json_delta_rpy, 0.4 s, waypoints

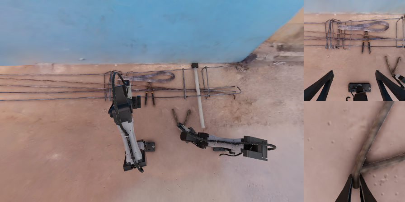R 101 -4 17, 27 26 -93, 70 -71 1, 17. L 277 356 320, 45 0 -89, 0 -100 0, 93. Camera 70 229 1076, 25 0 -97, -1 -100 0

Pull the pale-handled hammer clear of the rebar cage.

{"right": {"position": {"x": -3.5, "y": -3.5, "z": -3.2}, "rotation": {"roll": -0.9, "pitch": 1.0, "yaw": 0.4}, "grip": 0.56}}
